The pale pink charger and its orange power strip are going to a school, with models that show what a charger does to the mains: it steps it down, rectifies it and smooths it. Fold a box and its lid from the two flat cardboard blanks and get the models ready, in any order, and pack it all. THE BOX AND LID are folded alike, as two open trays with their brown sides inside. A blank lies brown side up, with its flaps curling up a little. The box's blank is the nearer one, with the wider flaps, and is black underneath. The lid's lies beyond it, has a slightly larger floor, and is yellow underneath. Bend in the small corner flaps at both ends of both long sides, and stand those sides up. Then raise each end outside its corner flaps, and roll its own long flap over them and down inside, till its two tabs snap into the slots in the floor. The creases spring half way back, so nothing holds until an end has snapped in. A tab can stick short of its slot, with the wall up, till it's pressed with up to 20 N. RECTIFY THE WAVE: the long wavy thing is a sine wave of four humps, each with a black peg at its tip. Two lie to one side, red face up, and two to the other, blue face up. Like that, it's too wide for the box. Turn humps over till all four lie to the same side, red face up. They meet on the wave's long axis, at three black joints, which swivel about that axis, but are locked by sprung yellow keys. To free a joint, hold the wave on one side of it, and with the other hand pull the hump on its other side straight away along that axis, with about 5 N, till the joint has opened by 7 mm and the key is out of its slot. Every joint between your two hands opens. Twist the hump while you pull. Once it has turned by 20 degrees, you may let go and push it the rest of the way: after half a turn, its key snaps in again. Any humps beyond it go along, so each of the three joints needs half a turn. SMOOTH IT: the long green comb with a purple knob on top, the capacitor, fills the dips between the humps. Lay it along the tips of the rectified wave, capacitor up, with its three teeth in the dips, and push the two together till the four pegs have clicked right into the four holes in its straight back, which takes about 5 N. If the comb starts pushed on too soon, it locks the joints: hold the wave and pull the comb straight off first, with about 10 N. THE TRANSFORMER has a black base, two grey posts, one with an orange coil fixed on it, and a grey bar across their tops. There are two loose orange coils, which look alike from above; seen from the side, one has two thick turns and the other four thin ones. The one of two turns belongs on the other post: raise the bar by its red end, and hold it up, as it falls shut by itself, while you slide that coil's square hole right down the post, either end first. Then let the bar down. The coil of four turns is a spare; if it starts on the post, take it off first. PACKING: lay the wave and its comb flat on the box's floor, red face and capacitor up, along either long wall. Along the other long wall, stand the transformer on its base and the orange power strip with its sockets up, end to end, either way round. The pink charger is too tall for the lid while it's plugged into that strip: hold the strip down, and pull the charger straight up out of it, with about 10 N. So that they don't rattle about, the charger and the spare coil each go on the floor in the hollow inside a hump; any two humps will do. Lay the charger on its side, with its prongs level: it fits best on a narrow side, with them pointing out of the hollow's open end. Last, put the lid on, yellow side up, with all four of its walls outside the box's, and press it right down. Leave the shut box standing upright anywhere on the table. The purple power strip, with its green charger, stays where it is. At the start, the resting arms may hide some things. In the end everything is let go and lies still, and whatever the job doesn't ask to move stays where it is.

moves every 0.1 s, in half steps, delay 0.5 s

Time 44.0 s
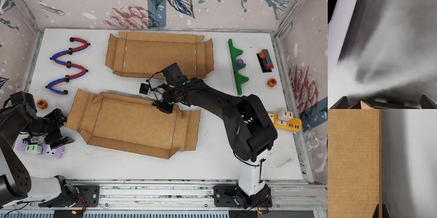C568 R489709341443582510517500598002 L412710313533593514462499593086

L529490522514488495500
L522484537512492495500
L518476550510494494500
R497500495 L514474557510498494500
R496500493 L515468564512502495500
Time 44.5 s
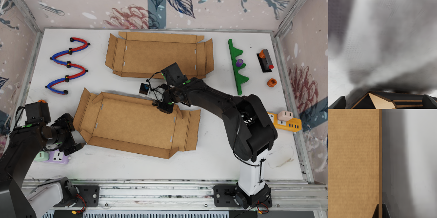C568 R490709342444582510517499599002 L422709310528591531457483589090

R492500490 L518464569514504493500
R491500485496494501498 L519460569514506493500
R488500482495492503498 L524458568512506493500
R487500478493492502498 L526456569512508493500
R486500476493490502498 L526456569512510493500
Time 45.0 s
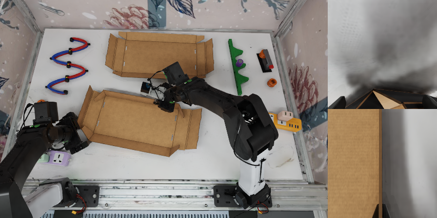C568 R491709343444582513519498598002 L425710313528591531454484587090

R486500474493490502498 L528460561515518500493
R486500474493488502498 L531462555517526506493
R485502471493488502498 L534458544528532513486
R483500471493486504498 L536456538535536515487
R481500470493486504498 L531452531548532514491
